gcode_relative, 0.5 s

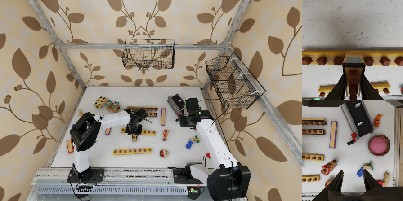R 269 -283 180, 40 0 -92, 1 -100 0, 48. L 252 40 37, 0 0 -100, -8 -100 0, 31. Camera -112 -76 867, 63 1 -78, 1 -100 0

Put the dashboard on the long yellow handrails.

T1 G91 G1 X0.0 Y0.0 Z0.0 A0.0 B0.0 C0.0 S48.2
T2 G91 G1 X7.3 Y-9.8 Z45.4 A-2.9 B-3.2 C0.4 S7.4
